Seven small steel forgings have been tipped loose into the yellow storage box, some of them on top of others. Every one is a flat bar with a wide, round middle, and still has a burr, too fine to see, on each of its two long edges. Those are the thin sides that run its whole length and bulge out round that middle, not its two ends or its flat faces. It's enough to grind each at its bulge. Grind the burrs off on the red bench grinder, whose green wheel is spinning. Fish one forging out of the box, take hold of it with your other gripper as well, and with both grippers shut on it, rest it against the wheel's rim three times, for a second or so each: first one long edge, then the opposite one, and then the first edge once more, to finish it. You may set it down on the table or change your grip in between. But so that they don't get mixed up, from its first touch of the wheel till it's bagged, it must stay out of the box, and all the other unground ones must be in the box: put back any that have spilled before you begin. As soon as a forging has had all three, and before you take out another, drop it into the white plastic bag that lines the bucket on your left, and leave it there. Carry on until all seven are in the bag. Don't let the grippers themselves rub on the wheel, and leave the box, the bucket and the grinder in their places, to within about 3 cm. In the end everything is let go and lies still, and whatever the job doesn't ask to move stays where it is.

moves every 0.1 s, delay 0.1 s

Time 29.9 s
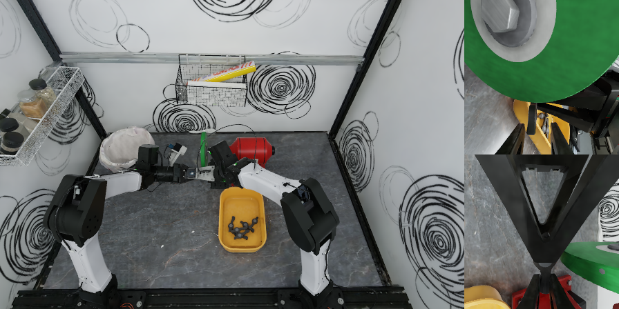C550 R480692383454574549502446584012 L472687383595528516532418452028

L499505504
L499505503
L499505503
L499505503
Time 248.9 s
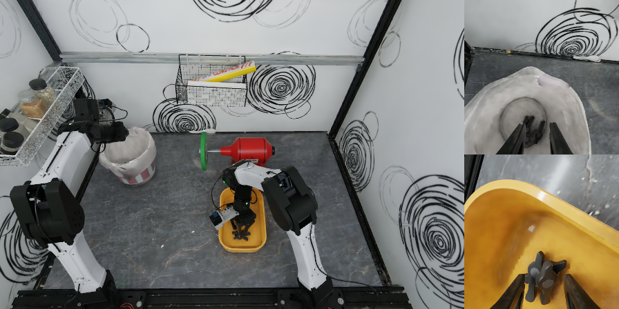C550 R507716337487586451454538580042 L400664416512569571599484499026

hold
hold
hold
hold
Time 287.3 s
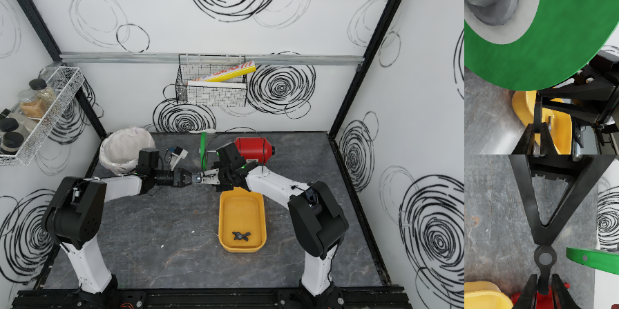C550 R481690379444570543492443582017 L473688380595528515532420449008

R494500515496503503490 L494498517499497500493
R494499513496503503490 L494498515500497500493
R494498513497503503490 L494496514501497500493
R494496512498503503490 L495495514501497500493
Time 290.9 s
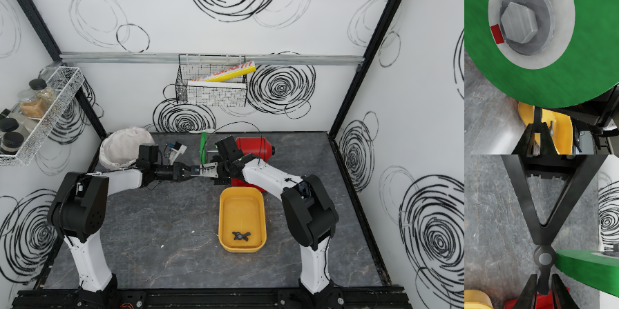C550 R480691385443571542496447585017 L471689386594529516533419452008

R500503483500498500517 L500504480501499500493
R501502481498498500514 L499503480
R503501484498498499500 L500500479495501500493
R514501480495498496500 L492497476492502500493
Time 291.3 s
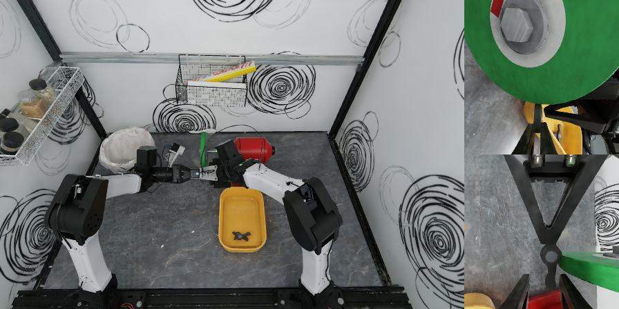C550 R479690383442568544498444583032 L470689386593528522536424446008

R524502473492498493500 L484492472491503500493
R533508464489497489500 L476486470491500501493
R537516457485497485500 L472485471491498503493
R541525454483496482500 L470486473490495505493
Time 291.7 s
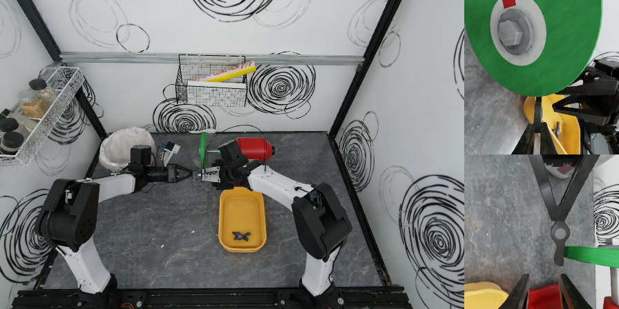C550 R482687378442569543497446584032 L466684384593529525538426445008

R543531451481496480500 L468487478491492507492
R546533450481496479500 L467490483490490509492
R546531449481495479500 L469495482488490510493
R538525459484496483500 L483506479484494507493
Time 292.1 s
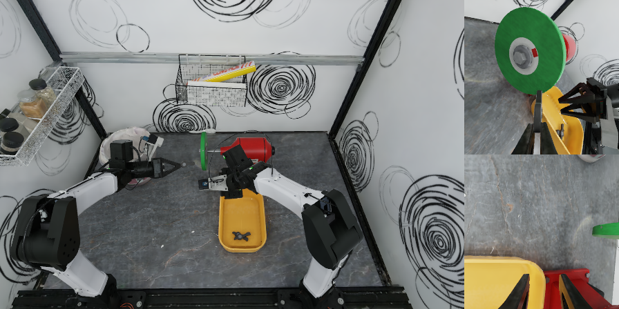C550 R491691367451580534490456589032 L454673385586532539550434444008

R538523459484495483500 L483508480482494507493
R540523456483495482500 L480507484482493507493
R545525450481495480500 L474501488483491508493
R538521457484495483500 L482504484484494505493
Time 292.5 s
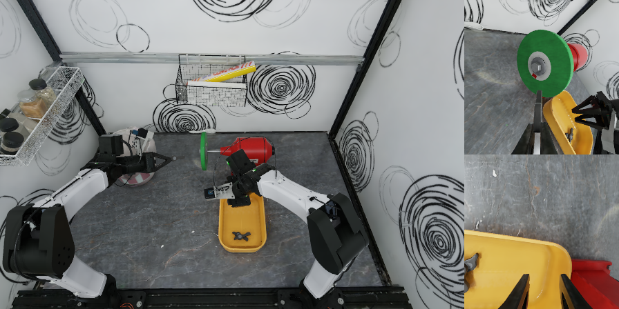C550 R498695359459588525484467593032 L445668388578539549562440449008

R539521456483495483500 L483505485484494506493
R541520453482494483500 L481508488483493506493
R545522448481494481500 L476505494483491508493
R542522451482494483500 L473506499484490508493
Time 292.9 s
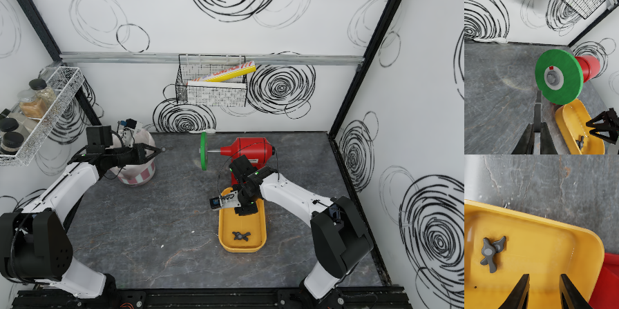C550 R506698351468594516480477595032 L436660393568544559573448455008

R538521456483494484500 L473513500482490509493
R533520460484494486500 L474522502480490508493
R527516467486495489500 L473530504478489508493
R522514473488496491500 L473533505479489508493
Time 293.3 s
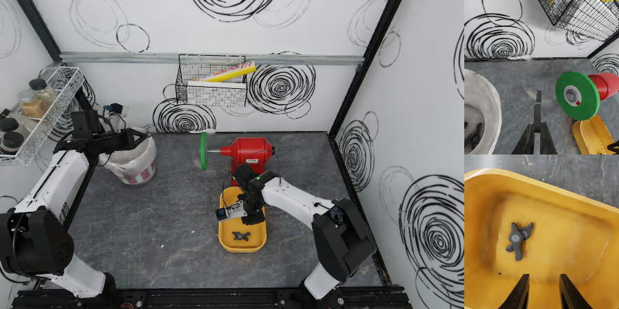C550 R512703343477597507476487596032 L425652401553549569584459465008

R519511477490496492500 L473534504479489508493
R517510479490496493500 L473538504480489509493
R516508480491496493500 L473541504480489509493
R515507481491497493500 L476544502480490508493
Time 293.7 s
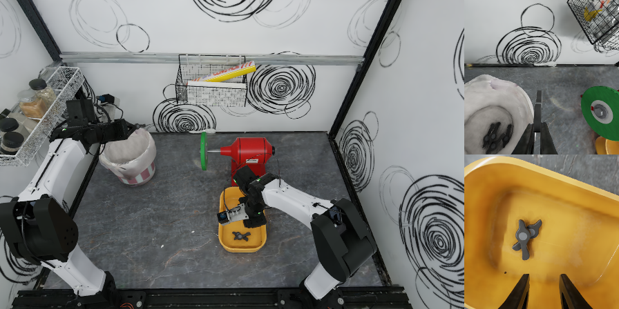C550 R513705342478598505475489596032 L415651409538555575592468477008

R515507481491497493500 L485542495480493504493
R515507481491497494500 L489543492481495502493
R515507481491497494500 L493542489481496501493
R513506483492498494500 L494542490482496501493
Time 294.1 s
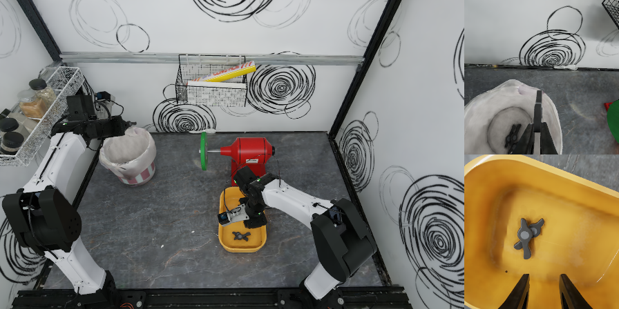C550 R514705341480598504474491596032 L405654416522560577597479489008

R509504486493499496500 L496542489482497500493
R506502490495499497500 L499541487482498499493
R504502494496500498500 L501539486483498498493
R502501497 L502538486484499498493
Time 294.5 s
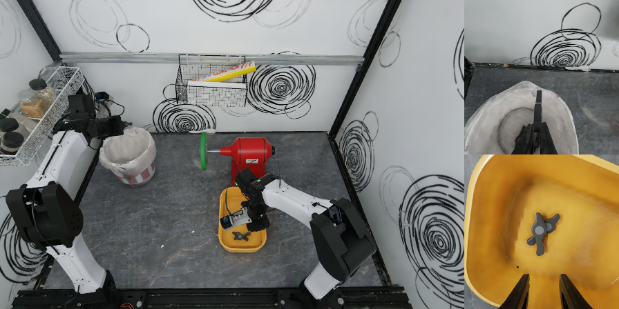C550 R517706337483599498472497596032 L401656418514562577599484495008

L505536484484500497493
R499499501 L505537485484500497493
R498499501 L505537486484500496493
R498499502 L505536487485500496493
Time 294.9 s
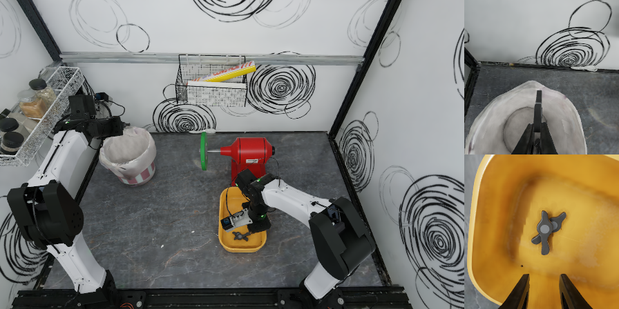C550 R518707337485599496472499596032 L399658419511563577599487497008

R498499501 L506535485485501496520
R498499501 L508532484485501495520
R498499501 L510531484486502495515
R498499501 L511532484486502495500
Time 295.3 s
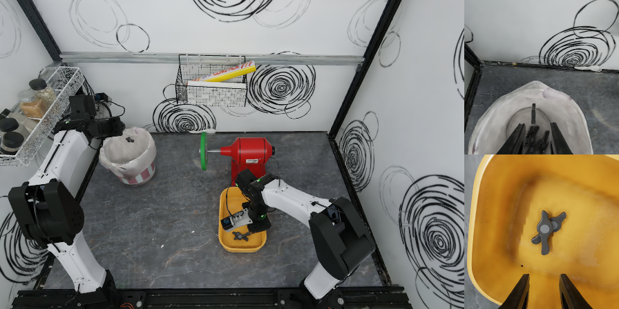C550 R518707337485599496472499596032 L397658419509564577599488499026

R498499501 L511534483485502494500
R498499501 L511535483485502494500
R498499502 L511535482485502494500
R498499502 L511532482485502495500
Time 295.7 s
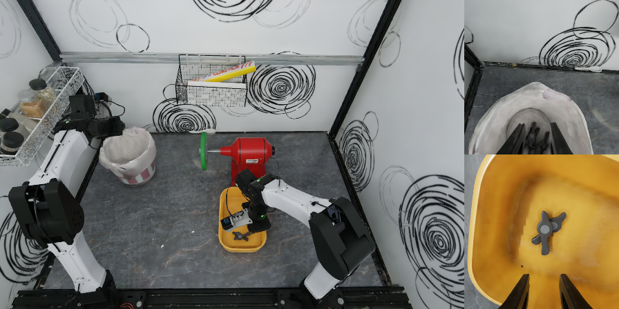C550 R518707337485599496472499596032 L397659420509564576599488499026

R499499502 L510527483487502495500
R499499502 L507519487490501497500
R499499502 L504512490493500498500
R499499502 L502507493496500499500
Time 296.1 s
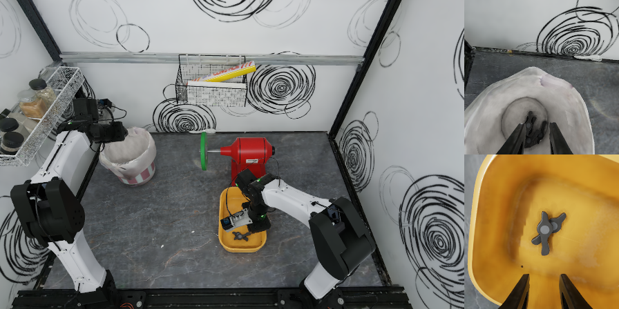C550 R518707337484599496472499596032 L399665416512571570599484499026

L501503497
L501501499
L500498501
L500497501
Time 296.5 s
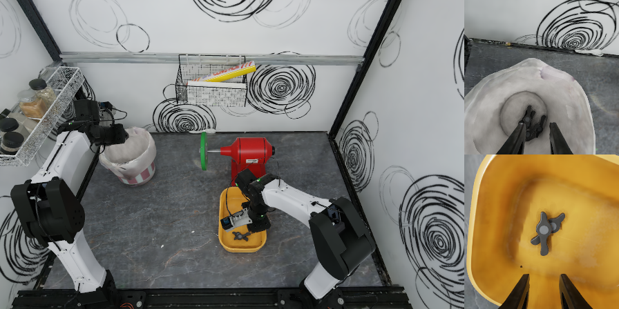C550 R517707337484599496472499596032 L399667415513573567599483500026

L500497501
L500497501
L500497501
L500497501
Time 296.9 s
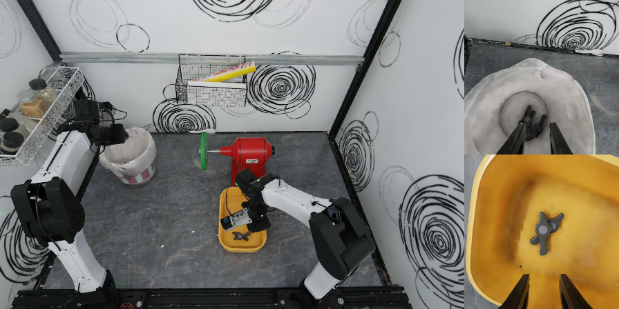C550 R517707337484599497472499596032 L399667415513573567599483500026

L500497501
L500497501
L500497501
L500497501
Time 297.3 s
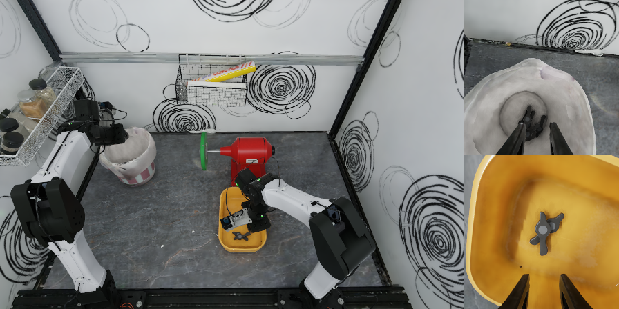C550 R517707337484599497472499596032 L399667415513573567599483500026

L500497501
L500497501
L499498501
L499498501
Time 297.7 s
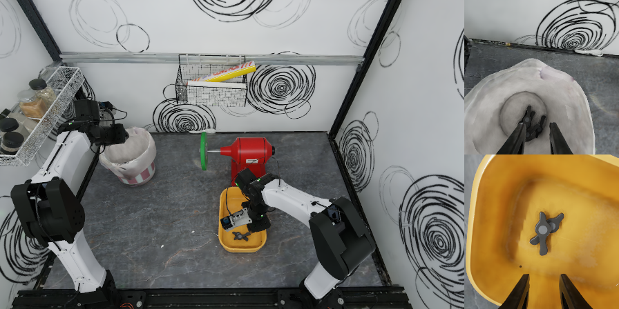C550 R517706337484599497472499596032 L399667415513573567599483499026

L499498500
hold
hold
hold
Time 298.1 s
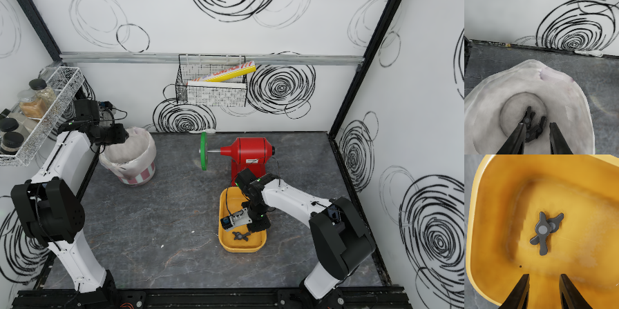C550 R517706337484599497472499596032 L399667415513572568599483499026

hold
hold
hold
hold
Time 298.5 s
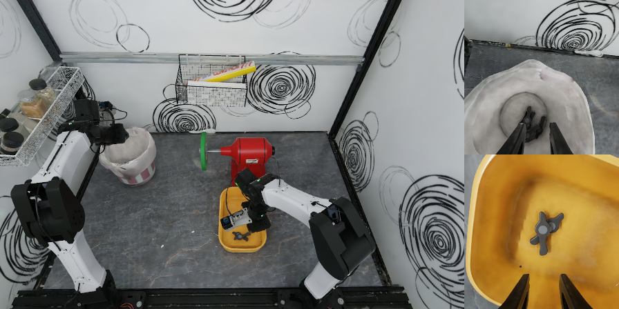C550 R517706337484599497472499596032 L399667415513572568599483499026

hold
hold
hold
hold
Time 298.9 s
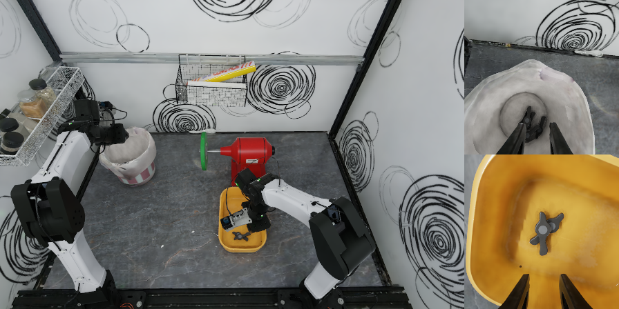C550 R517706337484599497472499596032 L399667415513572568599483499026

hold
hold
hold
hold
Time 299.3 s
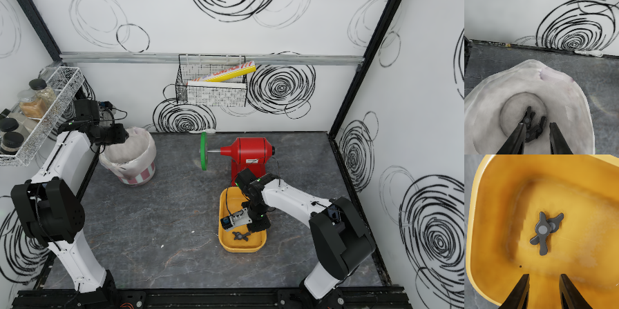C550 R517706337484599497472499596032 L399667415513572568599483499026

hold
hold
hold
hold
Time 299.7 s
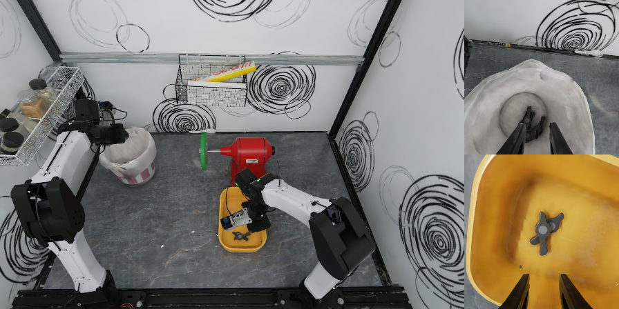C550 R517706337484599497472499596032 L399667415513572568599483499026

hold
hold
hold
hold
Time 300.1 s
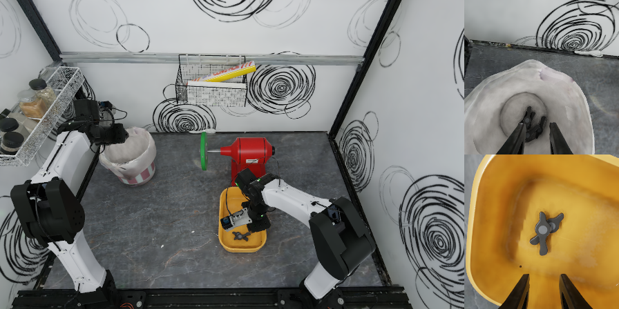C550 R517706337484599497472499596032 L399667415513572568599484499026

hold
hold
hold
hold
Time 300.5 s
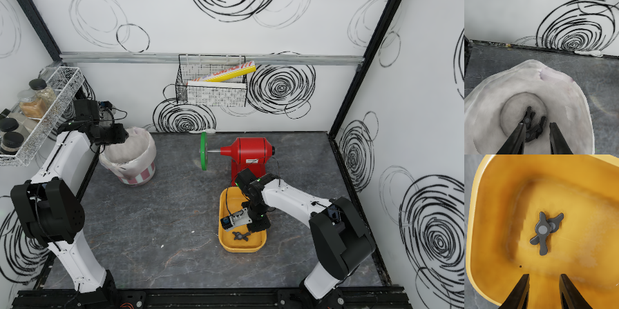C550 R517706337484599497472499596032 L399667415513572568599484499026

hold
hold
hold
hold
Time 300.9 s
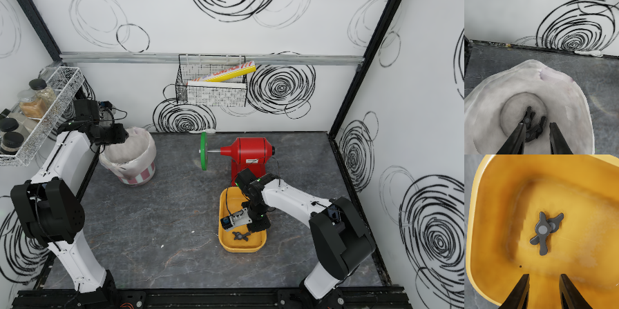C550 R517707337484599497472499596032 L399667415513572568599484499026

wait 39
R499504499
R498508499
R496516498500500501500
R496522498
R497521496
R496519496
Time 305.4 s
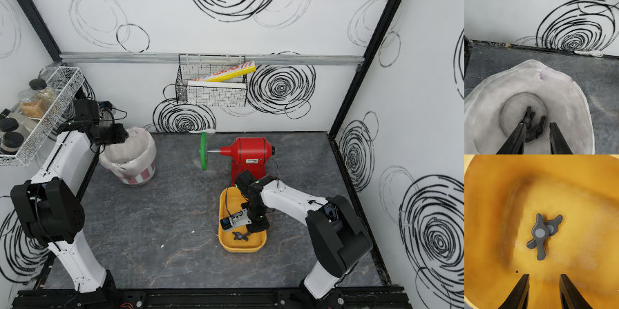C550 R517710338484599497472498596032 L399667415513572568599484499026

R495516496
R496515496
R497515495
R498514495
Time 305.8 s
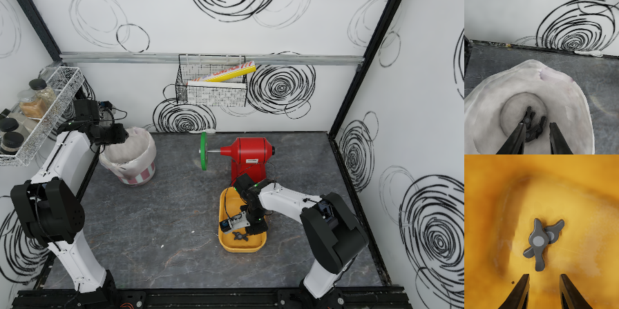C550 R516714338483599498472498596032 L399667415513572568599484499026

R498512494
R498512494
R498512494
R499511494
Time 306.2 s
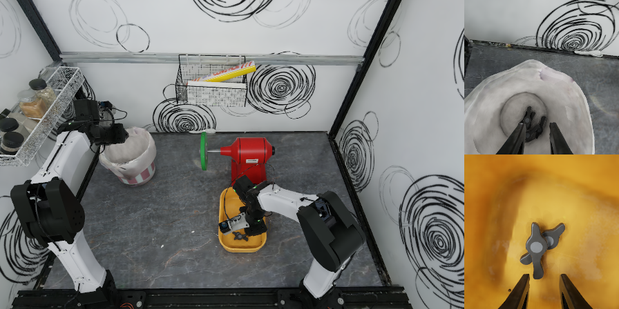C550 R515716338483599498473497596032 L399667415513572568599484499026

R500509494
R500506494
R500506493
R500506493
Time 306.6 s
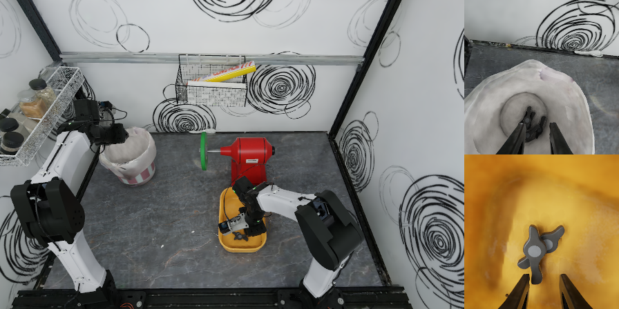C550 R515717338483598498473497596032 L399667415513572568599484499026

R501506493
R501504494
R500502496
R499501498
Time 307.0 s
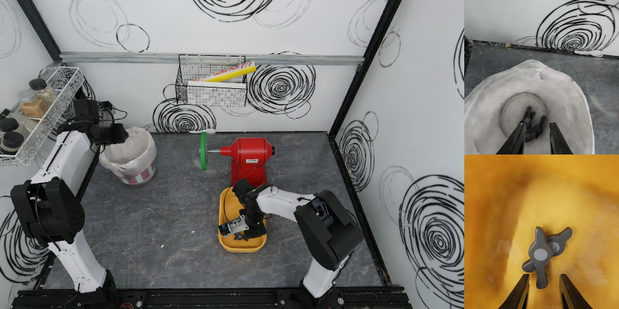C550 R515719337483599497472498596032 L399667415513572568599484499026

hold
hold
hold
hold
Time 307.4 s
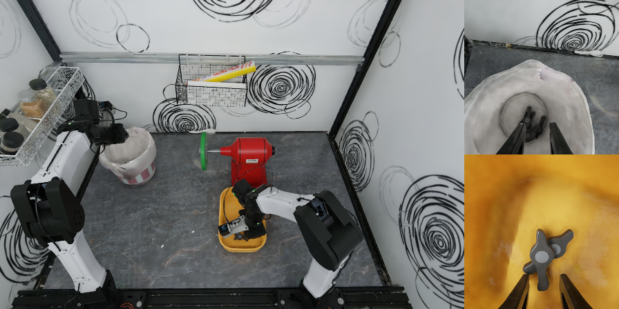C550 R515719336483599497472498596032 L399667415513572568599484499026

hold
hold
hold
hold
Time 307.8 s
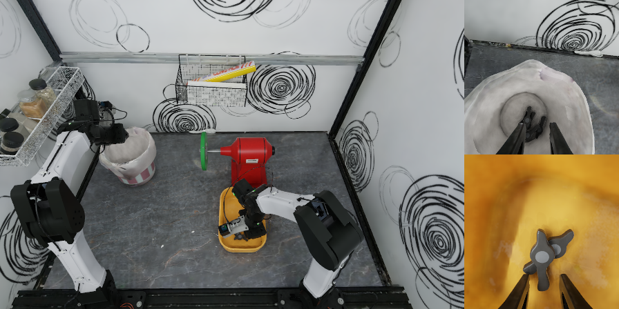C550 R515719336483599497472498596032 L399667415513572568599484499026

hold
hold
hold
hold
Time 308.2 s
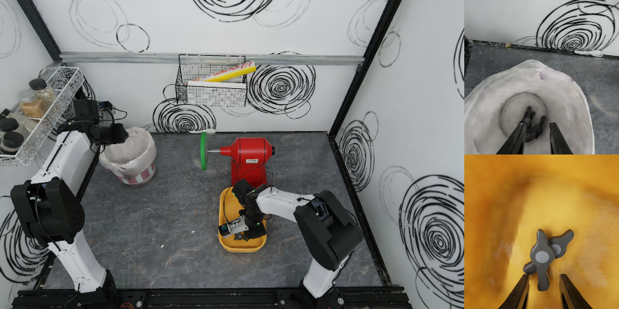C550 R515719336483599497472498596032 L399667415513572568599484499026

hold
hold
hold
hold
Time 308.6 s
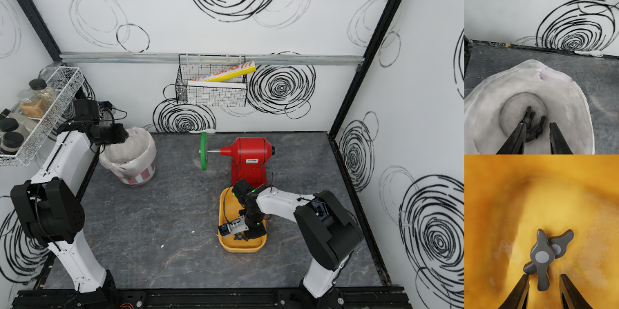C550 R515719336483599497472498596032 L399667415513572568599484499026

hold
hold
hold
hold
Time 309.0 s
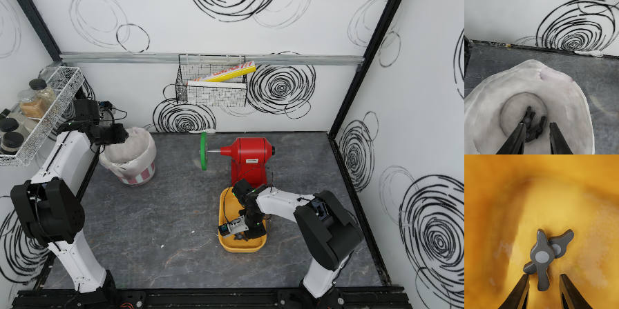C550 R515719336483599497472498596032 L399667415513572568599484499026

hold
hold
hold
hold
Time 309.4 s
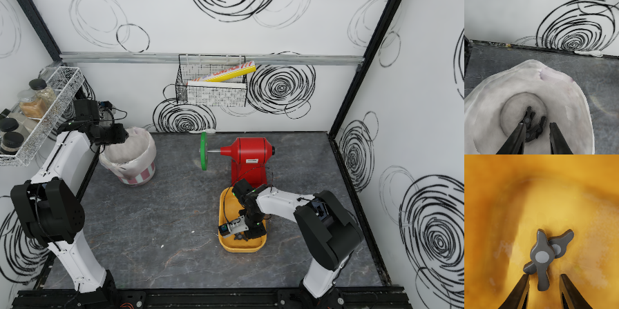C550 R515719336483599497472498596032 L399667415513572568599484499026

hold
hold
hold
hold
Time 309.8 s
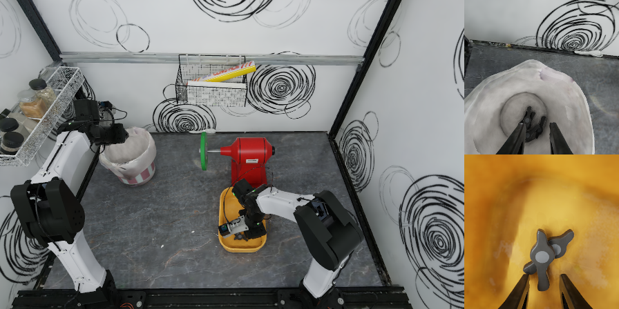C550 R515719336483599497472498596032 L399667415513572568599484499026

L505499498500502498500
L509497496500503496500
R500500500500500501467 L520495489500507492500
R500500500500500501467 L530492483500510488500
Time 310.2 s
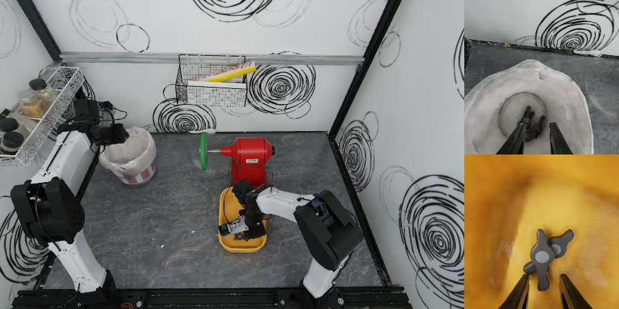C550 R515719336483598497472498596023 L400667415514572568598482498026

R500499500500500501487 L538491477501513485500
R500498501500500500487 L543491476501515483500
R501490501500500500487 L546495475501516482500
R502482501 L546496477501517482500
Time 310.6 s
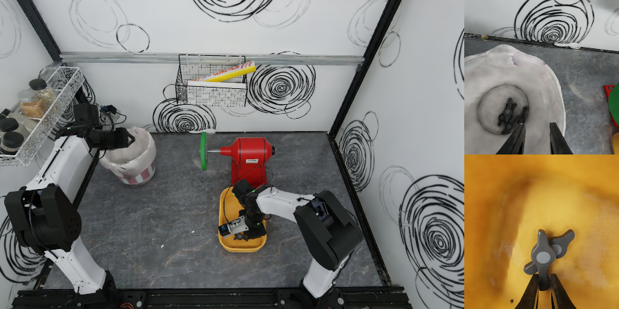C550 R515719336483598497472498596013 L409666408530570565595470489026

R498469507502501502490 L545499478501516482500
R491456515505502504490 L543498480502516483500
R489458518507502505490 L534496485502513486500
R484463522508504506490 L530495488503511487500
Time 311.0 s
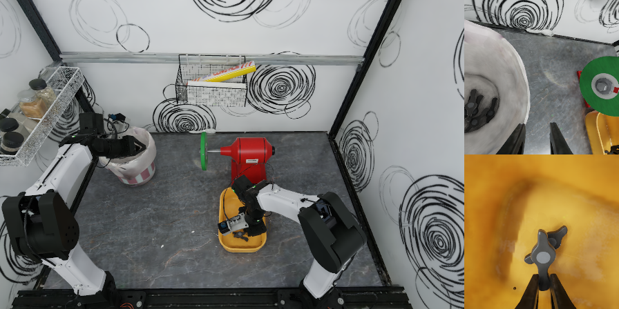C550 R515715337483599496473499596013 L419668401547566559588457479026

R482470524508505506490 L529496488503511488500
R476470531510506508490 L530499486502511488500
R480476527509505507490 L524497490502509490500
R478480530510506507490 L524497491502509490500
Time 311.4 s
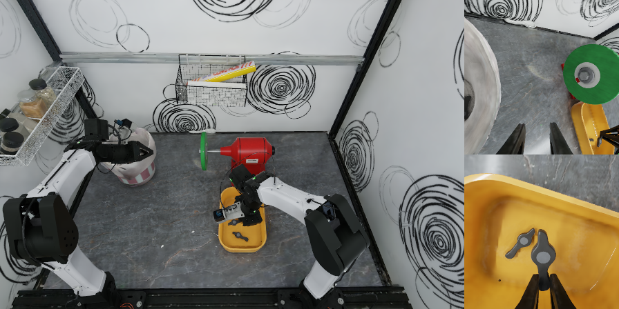C550 R510706344477597505476490596013 L427670396558561553580448472026

R474483533510506508490 L524498490502509489500
R467480541513507510490 L528501487502511488500
R471481536513506509490 L523499489502509490500
R469480538514506510490 L523499490502510490500
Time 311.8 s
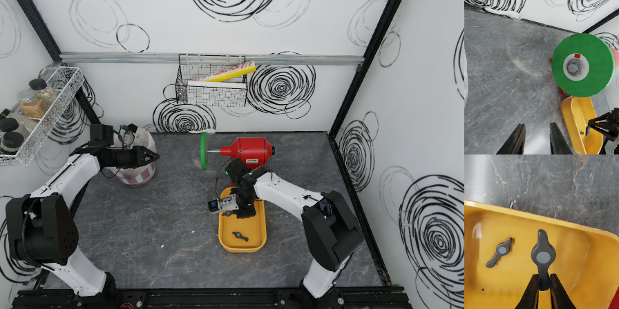C550 R503702352472595513482482597013 L434673393568556547573440467026

R468480541514506511490 L524499490502510490500
R464479547516507512490 L528502488501511489500
R470480541514506511490 L523501490501509490500
R469478542515506512490 L523502491501509490500
